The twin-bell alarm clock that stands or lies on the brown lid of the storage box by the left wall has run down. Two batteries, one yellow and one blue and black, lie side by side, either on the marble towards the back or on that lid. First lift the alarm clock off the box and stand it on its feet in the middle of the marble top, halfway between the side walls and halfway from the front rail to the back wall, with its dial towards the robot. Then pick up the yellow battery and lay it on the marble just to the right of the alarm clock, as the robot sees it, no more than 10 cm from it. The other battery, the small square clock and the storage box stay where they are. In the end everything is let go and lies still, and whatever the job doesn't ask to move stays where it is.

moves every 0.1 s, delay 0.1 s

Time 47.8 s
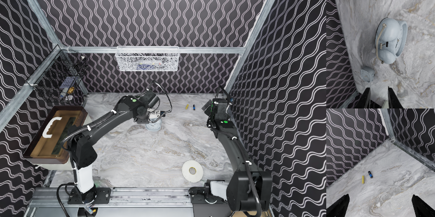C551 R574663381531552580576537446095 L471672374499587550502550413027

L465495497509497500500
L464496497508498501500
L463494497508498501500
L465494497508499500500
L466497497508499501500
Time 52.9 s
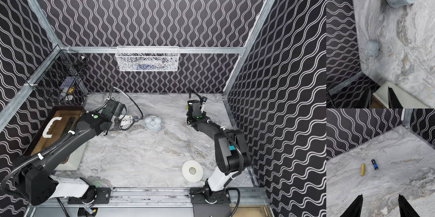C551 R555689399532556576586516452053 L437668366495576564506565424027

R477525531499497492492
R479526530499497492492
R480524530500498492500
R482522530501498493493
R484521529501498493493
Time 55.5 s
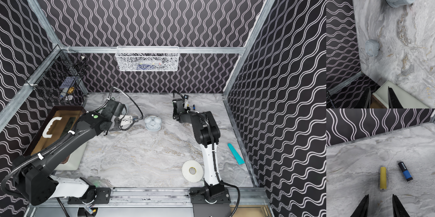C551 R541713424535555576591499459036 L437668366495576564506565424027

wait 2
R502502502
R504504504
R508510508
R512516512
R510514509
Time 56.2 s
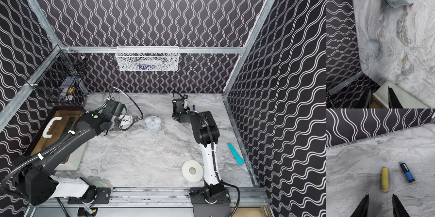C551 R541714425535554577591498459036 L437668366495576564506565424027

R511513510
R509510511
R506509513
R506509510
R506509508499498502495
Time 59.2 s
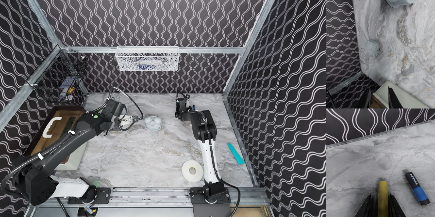C551 R546722433534554577591500459028 L437668366495576564506565424027

R502502497499500500490
R503502497499500499490
R503502497499500499490
R503502497499500499492
R503502497499501499493
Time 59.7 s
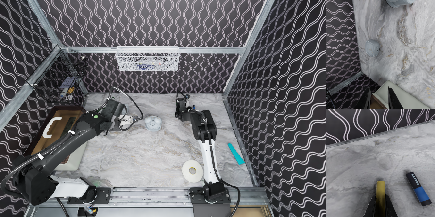C551 R546722433534554577592500460014 L437668366495576564506565424027

R503502497500501500495
R503502497500501500495
R502499496499501500505
R502495495
R500486491498500499500
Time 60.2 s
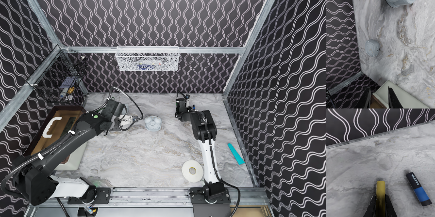C551 R546722433534554577592500460014 L437668366495576564506565424027

R498477486498499499500
R492470478499494500500
R486462474501490500500
R480459471504484501500
R472456473507480503500
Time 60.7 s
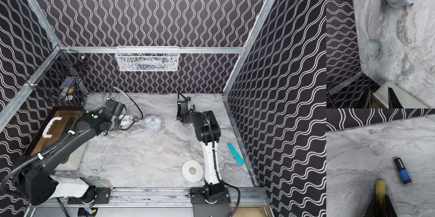C551 R548721422532560573593494464014 L437668366495576564506565424027

R471456485510481504500
R467454489512480505500
R465454488513478505500
R468457488513480505500
R465458487513479505500
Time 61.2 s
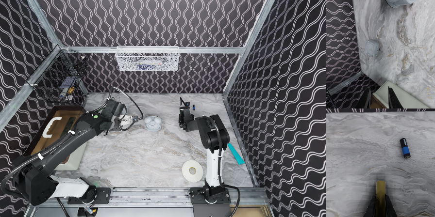C551 R542719407515564575599495485014 L437668366495576564506565424027

R462459487514478505500
R464461488513480505500
R462463486513479505500
R461464485513478505500
R464466486513480505500
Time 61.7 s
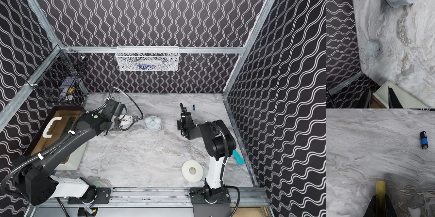C551 R535717395496564577600497507014 L437668366495576564506565424027

R461468485512480506500
R459470485513480506500
R462471488512482506500
R460475489512484506500
R460477492512485506500
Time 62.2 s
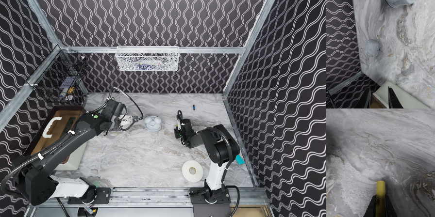C551 R525719383479565573596499528014 L437668366495576564506565424027

R464477495512488506500
R466480498512490506500
R469483503512493506500
R470487503511493506500
R476488505509495505500
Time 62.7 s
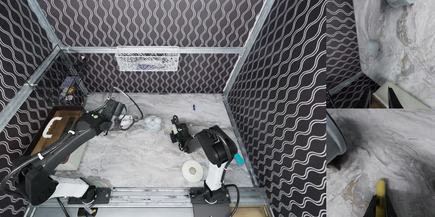C551 R516720377469562572592500540014 L437668366495576564506565424027

R480487507509497505500
R481490507507497504500
R481492507507498504500
R482494506505498504500
R485494505504498503500
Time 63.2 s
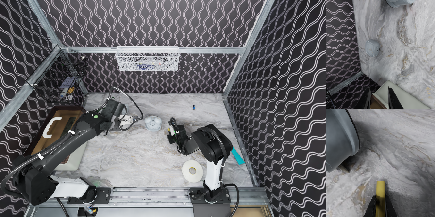C551 R512721377465558574590499543014 L437668366495576564506565424027

R486496505503499503500
R486498505503499502500
R486500505502499502500
R488500504
R490501503
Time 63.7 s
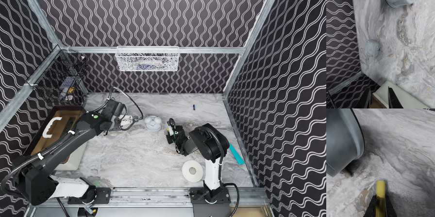C551 R510721378464556575590499544014 L437668366495576564506565424027

R491501502
R491501501
R491501501
R491501501
R491501501
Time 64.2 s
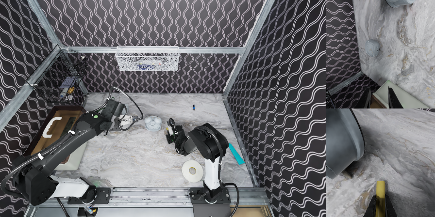C551 R509721379464555575590499544014 L437668366495576564506565424027

R493501500
R496501499
R498501499
hold
hold
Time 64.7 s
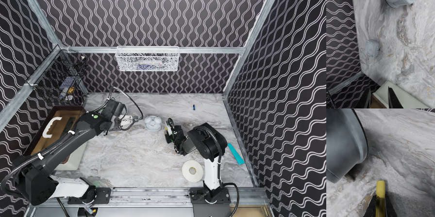C551 R508721379464555576590500543014 L437668366495576564506565424027

hold
hold
R500501499500499500515
R500500499500499500515
R500501499500499500510
hold
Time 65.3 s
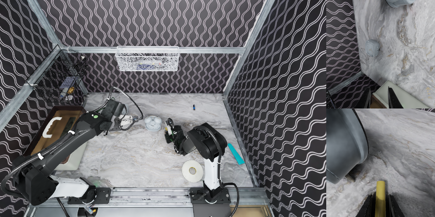C551 R508721380464555576590500543027 L437668366495576564506565424027

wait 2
R501499498
R502497496
R504492493
R507487489
R512477484
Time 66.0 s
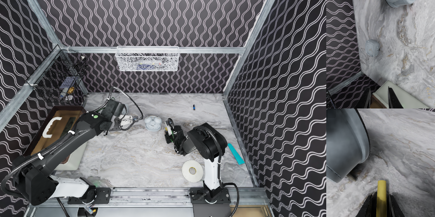C551 R508721378463555575590501544027 L437668366495576564506565424027

R516468482
R520457485503502501500
R523447491506502502500
R525448496507502502500
R527456497506502501500
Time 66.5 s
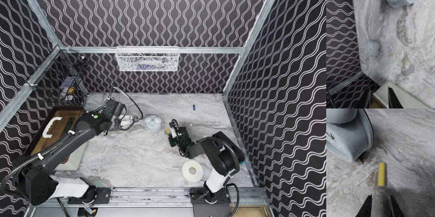C551 R513713369462559572589502545027 L437668366495576564506565424027

R521469498505501501500
R516476498504501500500
R509481501505500501500
R505481504506501501500
R504480507508501501500
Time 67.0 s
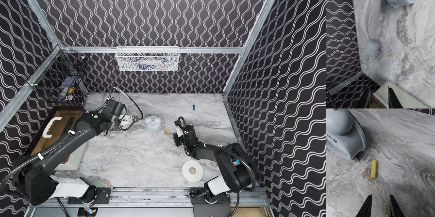C551 R520708366463560570589502545027 L437668366495576564506565424027

R503479508508502502500
R503478509509502502500
R503477510509502502500
R502479510509502502500
R501484508507502502500
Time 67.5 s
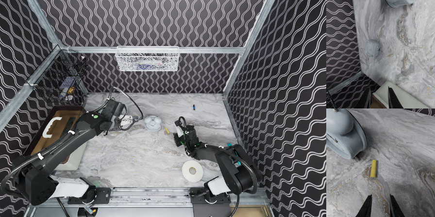C551 R520705367462558572589502545027 L437668366495576564506565424027

R501490506505501501500
R501494504
R501497502
hold
hold
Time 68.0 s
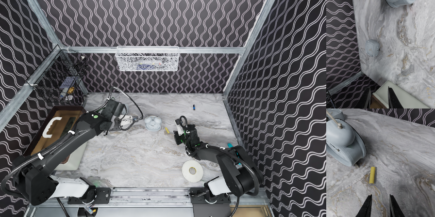C551 R520702368462555575589501545027 L437668366495576564506565424027

hold
hold
hold
hold
hold
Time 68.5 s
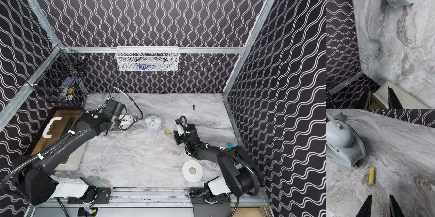C551 R520702368462555575590501544027 L437668366495576564506565424027

hold
hold
hold
hold
hold
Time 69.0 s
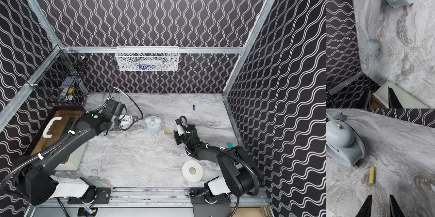C551 R520702368462555575590501544027 L437668366495576564506565424027

hold
hold
hold
hold
hold
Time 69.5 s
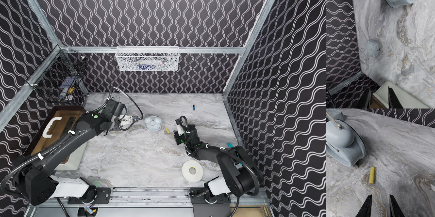C551 R520702368462555575590501544027 L437668366495576564506565424027

done
